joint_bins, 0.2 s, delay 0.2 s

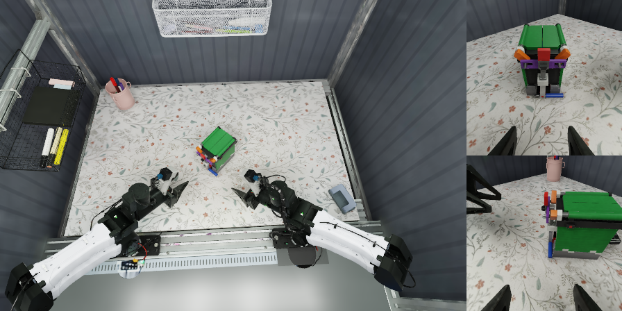R joints 53 31 10 1 1 0, 170 -92 138, 59 73 -34, 78 -63 1, 59. L joints -43 32 10 1 -1 0, 196 117 133, 68 -65 -35, -69 -72 0, 48. Camera -146 -48 965, 46 -3 -89, -5 -100 0

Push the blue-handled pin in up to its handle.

128 128 128 128 128 128 164 128 128 128 128 128 128 131
